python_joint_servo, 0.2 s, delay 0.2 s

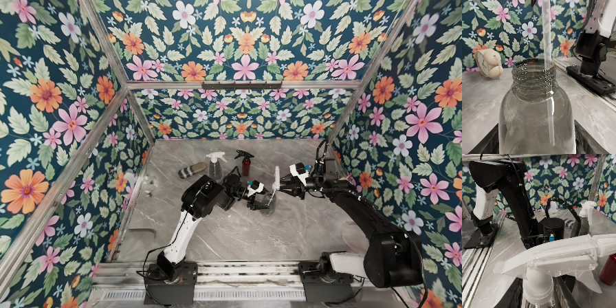R joints 5 76 50 -21 -76 -42, 266 -123 247, 9 98 -19, 99 -11 -7, 30. L joints -38 134 61 74 71 -2, 270 -102 102, -32 -95 -1, -95 32 1, 65. Camera -113 69 903, 64 0 -77, -1 -100 0
right.servo_j([0.081, 1.319, 0.873, -0.372, -1.322, -0.726])
right.gripper.move(0.030)
left.servo_j([-0.659, 2.338, 1.073, 1.296, 1.232, -0.028])
left.gripper.move(0.065)

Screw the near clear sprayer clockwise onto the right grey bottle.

right.servo_j([0.100, 1.367, 0.749, -0.082, -1.316, -0.672])
right.gripper.move(0.020)
left.gripper.move(0.055)
